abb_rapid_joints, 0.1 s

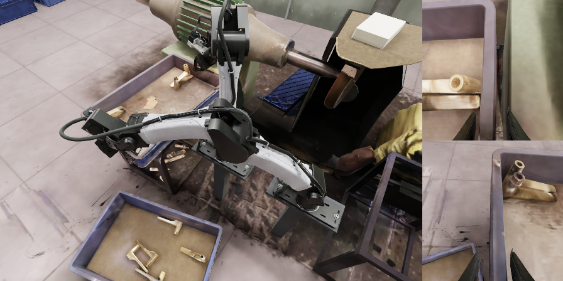R joints 114 147 128 -26 25 15, -201 480 441, 11 76 -64, 99 -7 9, 33. L joints 36 108 72 -28 -32 -41, 292 477 438, -2 66 -75, 100 -6 -8, 32. Camera -385 -54 1031, 50 34 -80, 56 -83 0
T_ROB_R: MoveAbsJ [113.8,147.0,128.1,-25.6,24.8,15.1], vmax, fine, tool0;
T_ROB_R: g_MoveTo 33.2;
T_ROB_L: MoveAbsJ [36.2,108.3,71.6,-27.6,-32.3,-41.0], vmax, fine, tool0;
T_ROB_L: g_MoveTo 32.1;

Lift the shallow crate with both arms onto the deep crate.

T_ROB_R: MoveAbsJ [113.2,147.4,129.2,-25.7,24.2,13.8], vmax, fine, tool0;
T_ROB_R: g_MoveTo 0.0;
T_ROB_L: MoveAbsJ [37.2,110.8,71.6,-27.5,-31.1,-39.7], vmax, fine, tool0;
T_ROB_L: g_MoveTo 0.0;
